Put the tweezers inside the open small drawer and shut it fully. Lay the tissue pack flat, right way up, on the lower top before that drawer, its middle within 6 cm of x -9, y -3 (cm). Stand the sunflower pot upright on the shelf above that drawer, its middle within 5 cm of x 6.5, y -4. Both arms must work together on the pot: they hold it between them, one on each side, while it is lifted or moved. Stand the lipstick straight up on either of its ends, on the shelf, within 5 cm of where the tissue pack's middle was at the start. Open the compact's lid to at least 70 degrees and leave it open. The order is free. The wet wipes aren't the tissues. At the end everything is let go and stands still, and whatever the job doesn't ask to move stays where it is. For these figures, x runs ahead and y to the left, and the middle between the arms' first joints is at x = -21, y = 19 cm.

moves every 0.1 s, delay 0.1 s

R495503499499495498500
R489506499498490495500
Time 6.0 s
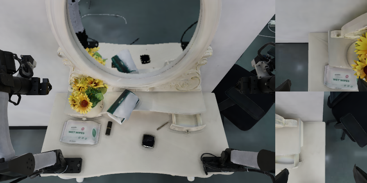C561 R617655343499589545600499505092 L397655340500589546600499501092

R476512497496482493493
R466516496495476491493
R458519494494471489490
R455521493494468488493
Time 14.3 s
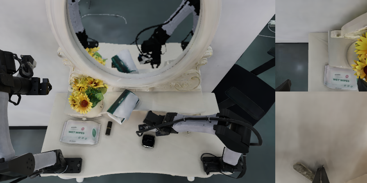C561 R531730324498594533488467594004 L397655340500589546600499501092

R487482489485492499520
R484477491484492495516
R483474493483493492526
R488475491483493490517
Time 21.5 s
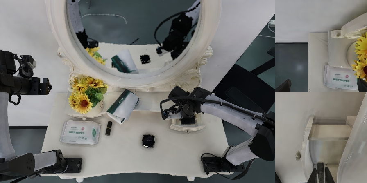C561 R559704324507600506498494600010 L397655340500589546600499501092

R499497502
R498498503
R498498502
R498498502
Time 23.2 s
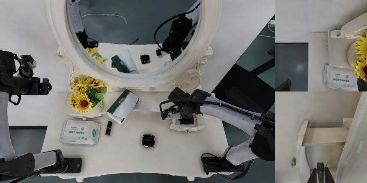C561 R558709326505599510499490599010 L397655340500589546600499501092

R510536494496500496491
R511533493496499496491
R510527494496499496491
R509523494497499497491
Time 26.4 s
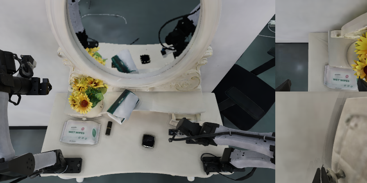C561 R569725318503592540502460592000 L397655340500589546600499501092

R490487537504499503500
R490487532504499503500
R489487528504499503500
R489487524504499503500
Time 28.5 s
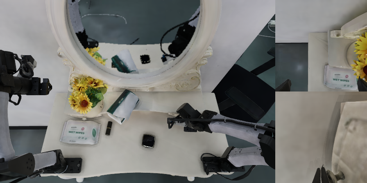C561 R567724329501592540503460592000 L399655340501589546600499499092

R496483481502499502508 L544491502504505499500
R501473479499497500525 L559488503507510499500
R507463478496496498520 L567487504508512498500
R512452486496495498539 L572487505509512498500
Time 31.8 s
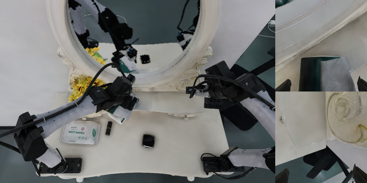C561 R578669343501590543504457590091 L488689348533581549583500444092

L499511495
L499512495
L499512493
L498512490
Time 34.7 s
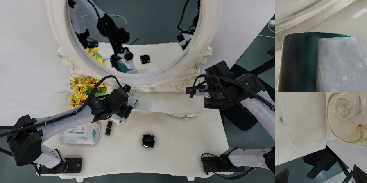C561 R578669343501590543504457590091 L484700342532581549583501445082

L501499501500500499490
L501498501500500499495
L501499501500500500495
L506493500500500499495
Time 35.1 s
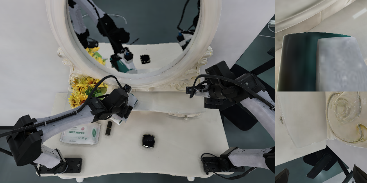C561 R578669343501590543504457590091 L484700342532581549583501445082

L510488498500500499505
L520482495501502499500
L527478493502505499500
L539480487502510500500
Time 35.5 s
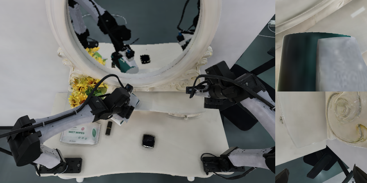C561 R578669343501590543504457590091 L488695339535581547581499442082

L547483483502513500500
L560490476502517501500
L567495472502520501500
L571502469502521502500
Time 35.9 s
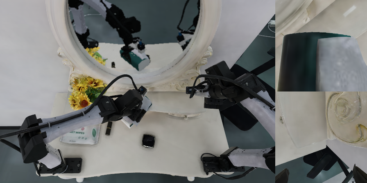C561 R578669343501590543504457590091 L507690331543580541571498430082

L570507468502521502500
L570513467502521502500
L569517467502521502500
L568524468502520502500
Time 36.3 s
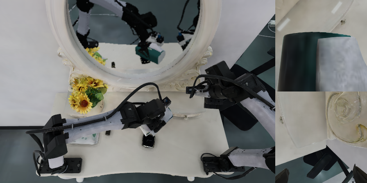C561 R578669343501590543504457590091 L531692320551581531554498416082

L566529470503520501500
L563537473503520501500
L561543475503521501500
L554546481503519501500
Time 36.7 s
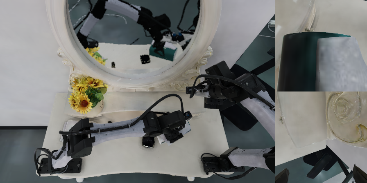C561 R578669343501590543504457590091 L552703310555581520537499407082

L546548485503517502500
L531542491502513502500
L520536495502510503500
L510528497502507502500
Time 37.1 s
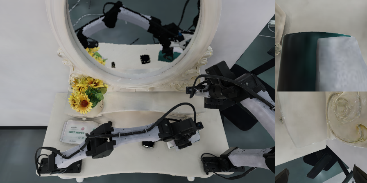C561 R578669343501590543505457590091 L563718306555582513524499403082

L507522499502505500500
L505519499502504499500
L502523499502503501500
L497526499501502504500
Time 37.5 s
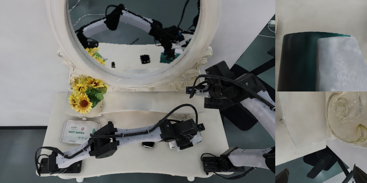C561 R578669343501590543505457590091 L565719306558581512522499402082

L497524499501502504500
L497522499501502503500
L497520499501502503500
L497520499501502503500
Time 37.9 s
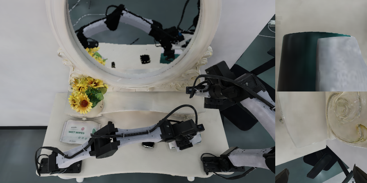C561 R578669343501590543505457590091 L565720306558581512522499402082

L497519499501502503500
L497518499501502503500
L497514499501501503500
L498507499
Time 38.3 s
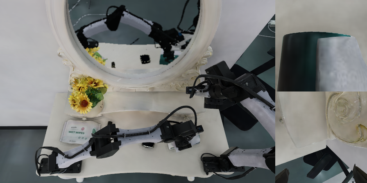C561 R578669343501590543505457590091 L565723306557581512520500402082

L498506500
L498506500
L498505500
L498505500
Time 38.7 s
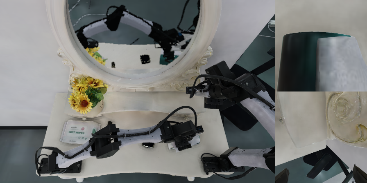C561 R578669343501590543505457590091 L565724306557581512520500402082

L499505500
L499504499
L499504500
L499503500
L499503500
L499503500
L499502500
L499502500
L499502500
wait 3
L500500500500500500514
L501499499500500500510
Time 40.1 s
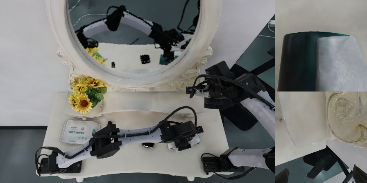C561 R578669343501590543505457590091 L565725306556582512520501402088

L501499499500500500506
L502496499
L503485499500500498500
L505474500
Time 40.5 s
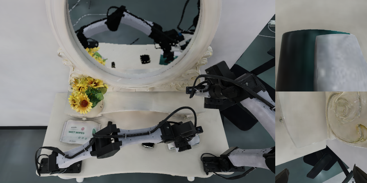C561 R578669343501590543505457590091 L564725306556582512520501402091

L505466500500500497500
L507459501501501495500
L501448498500501494500
L497438496500502493500
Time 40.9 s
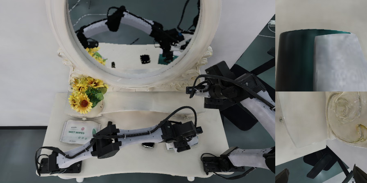C561 R578669343501590543505457590091 L561725305550586511520501402091

L489428495499504490500
L483417495498505487500
L472408496498506484500
L464407497497507483500
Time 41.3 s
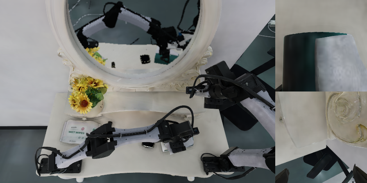C561 R578669343501590543505457590091 L553718302548587507517499401091

L449417500497506484500
L441429504497505485500
L432441504497505487500
L429447503498505487500
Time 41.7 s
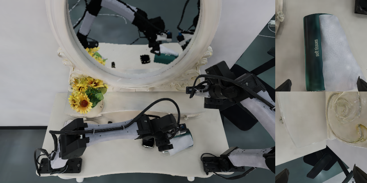C561 R578669343501590543505457590091 L532703301554584502513494401091

R490503499498500504500 L428451501499505486500
R479507497497500508500 L427455500499504485500
R460512497495500514500 L427460500500504484500
R445518498494499519500 L428465499502504484500
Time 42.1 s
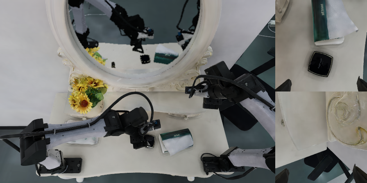C561 R574669342495590544507457590091 L505697302558581499512490401091

R430524498492498522500 L429470498504504483500
R422528496490496523500 L429475496505504482500
R417529494488496524500 L429481496507502482500
R417528492488496524500 L430486495508500482500
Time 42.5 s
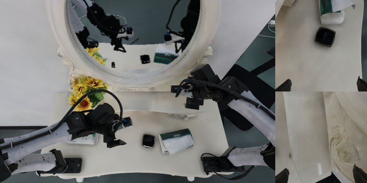C561 R550675344471586541512461591091 L478695303566575502514491401091

R417528491487496524500 L437491495510499482500
R417528489486496523500 L445494496512498482500
R418528488485496523500 L454496499514497483500
R419528486485496523500 L461497501516496484500
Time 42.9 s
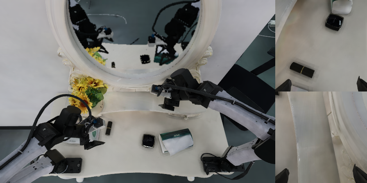C561 R521681345445576534517470594091 L455698304573566515525494403091

R420529486485495523500 L468494506518495485500
R421530485484494522500 L472491510519495486500
R422531485484494522500 L474486517520494486500
R422531486484493522500 L475482521522493486500
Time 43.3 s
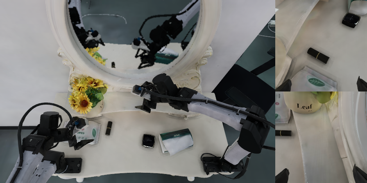C561 R494686344423558526518481597091 L441701309575556535542500409091

R424527488485493523500 L471478528521492486500
R426522491487493524500 L468478533519490486500
R432512497491493525500 L469476536517494487500
R439507500493493525500 L472473537517497488500
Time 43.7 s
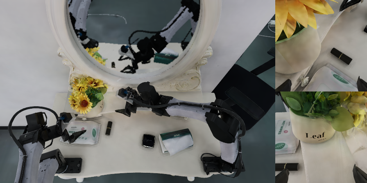C561 R470695343408535516515493599091 L430701320574544551557500418091

R456505501495495518500 L477474539516501489500
R469505500496496512500 L480473542516503490500
R481500498498497508500 L487476534514505492500
R487496498499497505500 L491478527512505494500
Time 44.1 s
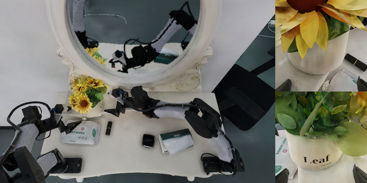C561 R459696345403519513513498599091 L424702332580534550555492417091

R491498498499498503500 L494477518513503497500
R491499498 L496476513514502499500
R492501499 L497476510513501500500
R492501499 L497476509512501500500
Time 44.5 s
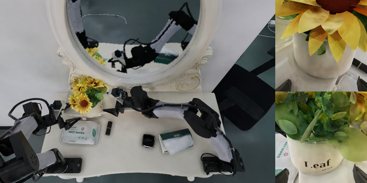C561 R459696345402518512512499599091 L423702334581531550554493416091

R494502498 L497477508511501500500
R496501498 L496477508511500500500
R498500499 L498481506510500500500
L499487503507500500500
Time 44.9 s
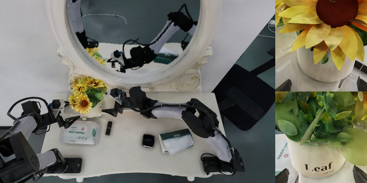C561 R457696344402517511511499599091 L423698335581528551554500416091

L499493501
L499497501
hold
hold
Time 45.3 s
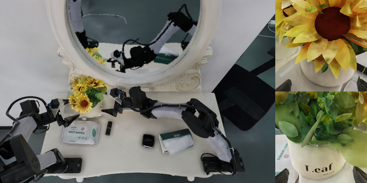C561 R457696344402517511511499599091 L423696336582526552553502415091

hold
hold
hold
R495500500 L505503500494498498500
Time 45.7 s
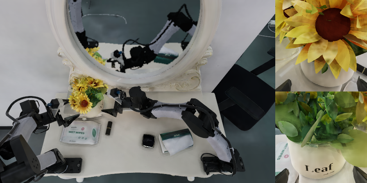C561 R457696344402517511511499599091 L423696336582526552553501415091

R489501499 L510505499489497496500
R485501496 L518506497490498497500
R484503494 L523511495492500498500
R486501490499499498500 L522511495493501498500
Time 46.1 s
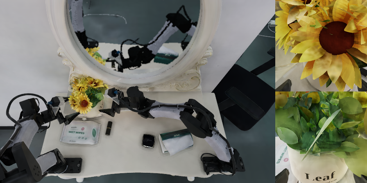C561 R453696343402516509509499600091 L425693338581524554554507416091

R488500489499498499500 L519512494492501497500
R490498488500497500500 L516512493492502497500
R489498484500496500500 L515511493494503497500
R492497485500496500500 L510511494495503498500
